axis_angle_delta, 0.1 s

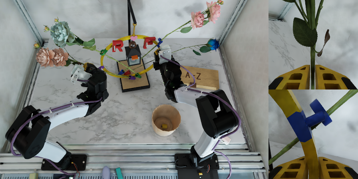R 477 -143 226, 98 18 -1, 18 -97 14, 10. L 380 203 235, 88 47 -8, 39 -61 69, 5. Camera -158 -9 950, 50 -1 -87, -1 -100 1

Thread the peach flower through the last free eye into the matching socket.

right position: 0.0 0.2 -0.1; rotation: 0.95 0.29 -0.15 0.6; gripper: 0.0
left position: 0.0 -0.1 -0.1; rotation: 0.56 0.74 -0.38 0.8; gripper: 0.0
